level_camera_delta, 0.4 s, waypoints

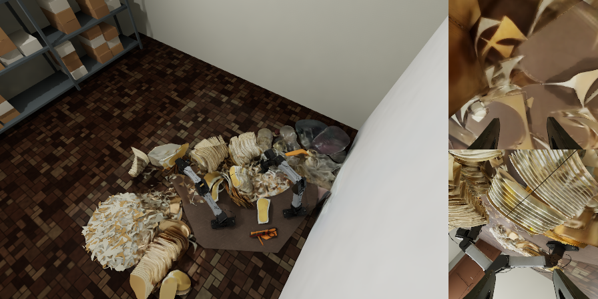R 266 1683 921, -69 72 -3, 55 51 -66, 61. L -365 1896 1001, -13 95 29, 96 19 -21, 51. Camera 1973, 0 83 55, 100 0 0

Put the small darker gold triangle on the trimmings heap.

R500500500500500500501 L494515500499503499501
